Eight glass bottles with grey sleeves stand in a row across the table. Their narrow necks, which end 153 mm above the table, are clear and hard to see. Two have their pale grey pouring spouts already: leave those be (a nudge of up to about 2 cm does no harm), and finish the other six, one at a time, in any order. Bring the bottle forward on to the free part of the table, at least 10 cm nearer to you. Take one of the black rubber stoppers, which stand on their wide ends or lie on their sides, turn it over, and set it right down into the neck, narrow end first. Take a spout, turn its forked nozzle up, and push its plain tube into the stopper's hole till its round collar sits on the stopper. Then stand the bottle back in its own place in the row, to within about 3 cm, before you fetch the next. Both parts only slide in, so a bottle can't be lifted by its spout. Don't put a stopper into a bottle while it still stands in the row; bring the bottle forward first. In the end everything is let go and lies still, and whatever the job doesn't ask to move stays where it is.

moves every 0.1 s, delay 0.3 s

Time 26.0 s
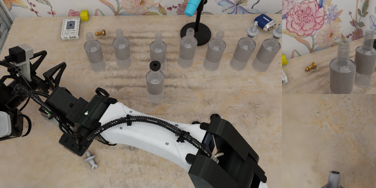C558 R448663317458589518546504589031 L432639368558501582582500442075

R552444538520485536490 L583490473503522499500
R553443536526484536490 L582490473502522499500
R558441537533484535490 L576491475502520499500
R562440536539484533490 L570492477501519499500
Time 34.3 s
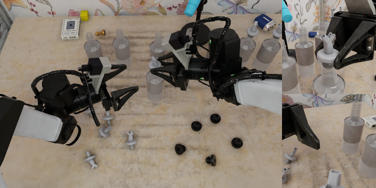C558 R502638358408524530531501595031 L487639350590500543543499410075

R500502499498500499525 L499534502495499511495
R500502499498500499520 L508549507492498515500
L517558513489497517500
R508495496 L529542517492498512500
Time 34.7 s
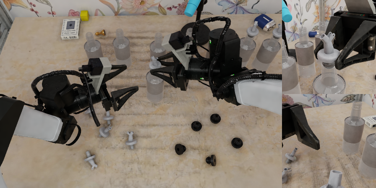C558 R502638357408525529531501595045 L488640350590501543543500410072

R515489491500498500500 L533524519494498507500
R530482485 L529510518497498504500
R544469483503498501500 L525505516498498502500
R541464489506499502500 L515506511498498502500
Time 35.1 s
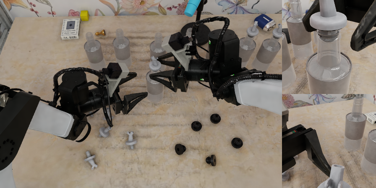C558 R502639357408526529531503595055 L493652352590514542542500409071

R529468493506499502500 L509508506497499502500
R512481494505498501500 L502508503497499502500
R504490493503498500500 L500506502
R500489493503497501500 L499506501
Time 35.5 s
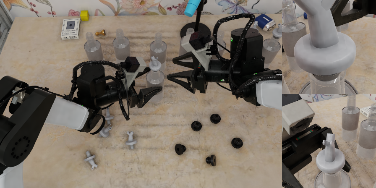C558 R515636354409527530533505594055 L504652357590515542542502409071

R500487494504497501500 L499506501
R500486495504498501500 L499506501
R499486496504498501500 L499506501
R500486497504498501500 L499505501498499501463
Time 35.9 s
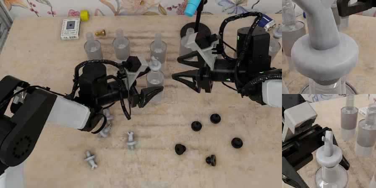C558 R517635353408527530532506594055 L504652357590516542542501409071

R500489498504499501500 L499504500499499500463
R500494499 L500502500500500500481
R500497501 L500502500500500500482
R500499501 L500502500500500500482
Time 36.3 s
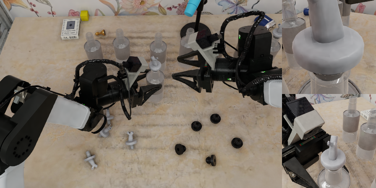C558 R516633352408526529531504595055 L504653357589517542542500409053

L500502500499500500482
hold
R501501510502508498514 L500486501502499499490
R503503519503515495514 L499470502504499498490
R505502531506531494508 L486462501506493497490
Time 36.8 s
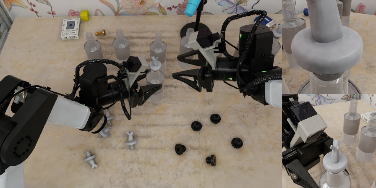C558 R516632352408526529530503595055 L504653358589517542542501409053

R505499539508543495500 L473455499508488496490
R504499537509552500500 L446456495509479495490
R506497539510557505500 L424458495510472495490
R510501535510559511500 L407465504509466495490
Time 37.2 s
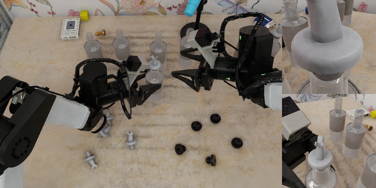C558 R517633356414529543544497590068 L503653357588519544545500411053

R512503533510559516500 L402469512509464496490
R511514528508553518500 L404470523510464496490
R510526523505548519500 L405471528510465496490
R509530515501535512500 L409471536510466497490
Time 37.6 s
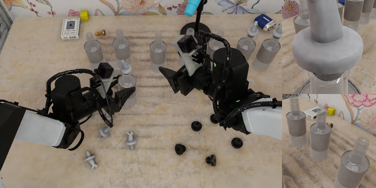C558 R512635361441524577577491563068 L480653355572522566567499426053

R505529510498523506500 L411473541509467498490
R506512510500515504500 L430474553509473498490
R505502510502510504500 L447474565509479498490
R506501508502508504500 L474474564509488498490
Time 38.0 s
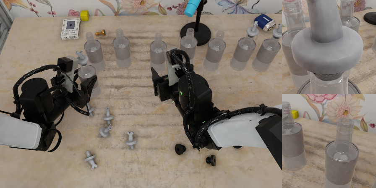C558 R510647364470519593595496532068 L450653365543522588590500456053

R504503506501506503500 L492474557509494498490
R503504505500505503500 L501479538509498498490
R502505505500504503500 L504485524509500498490
R501504504500503502500 L503491510507500499490
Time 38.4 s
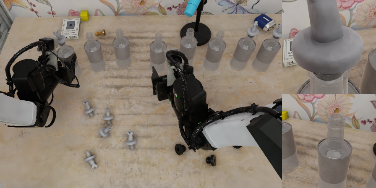C558 R511647365476518595597497525068 L435652383524520595597501476053

R500502502 L501490505506500499490
L501495501503500499490
L501501500500500499490
hold
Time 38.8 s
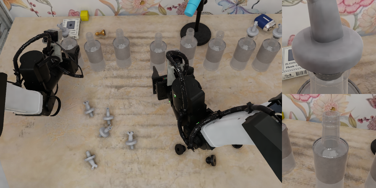C558 R512648366479518596598499522068 L435653392523518596597501477053

hold
hold
hold
R497508504 L501500500500500499517
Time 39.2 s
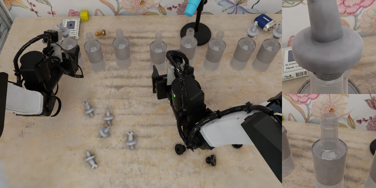C558 R512648367480517596598500521068 L435653392523517596597501477053

R495515507 L501500500500500499517
R492520519499499499500 L501500500500500499514
R491521527498499498500 L499497500
R490511536 L498489494503500500500
R492506539 L497482487504500500500
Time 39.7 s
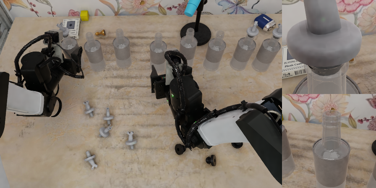C558 R510651368480517596598500521068 L436655392523518596597500476068

R497505536498499498500 L494478468505501500500
R498507530497499497500 L490470452507501500500
R499510519497499497500 L488467447508501501500
R500511512497499497500 L486470449507500501500
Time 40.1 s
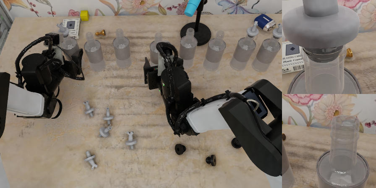C558 R506652378479515597598501521068 L436656391523519595597500476068

R502512506496499496500 L490479463506500501500
R504511504496499496500 L494487474504501501500
R504510503497499496500 L497488488504501501500
R504510502497499497500 L498487493504501501500
